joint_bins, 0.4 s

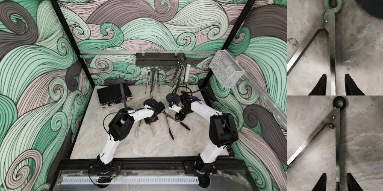R joints 11 101 69 -49 -9 -38, 336 -211 68, 14 19 -97, 77 -64 -2, 32. L joints -47 125 95 -55 -12 -68, 323 11 35, 23 8 -97, 37 -93 1, 30. Camera -130 60 887, 65 0 -76, 0 -100 0

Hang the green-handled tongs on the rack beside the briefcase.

128 128 128 128 128 128 87 128 128 127 130 128 128 86
